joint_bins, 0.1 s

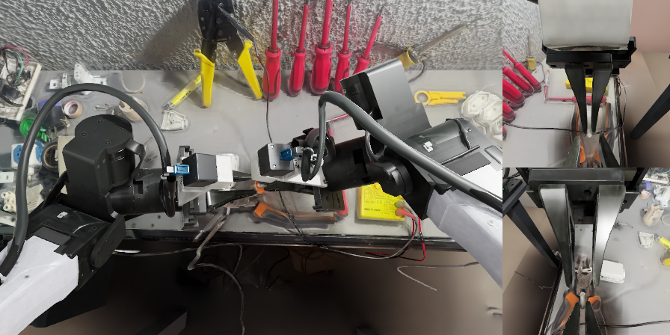R joints 28 123 95 -42 -51 -61, 358 26 117, -16 80 -58, 98 18 -3, 4. L joints -15 102 51 14 59 31, 352 62 133, 17 -94 -31, -98 -19 3, 16. Camera 276 23 609, 21 7 -98, 8 -100 -5

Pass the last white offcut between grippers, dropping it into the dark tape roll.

128 128 128 128 128 128 0 128 128 129 128 128 129 45
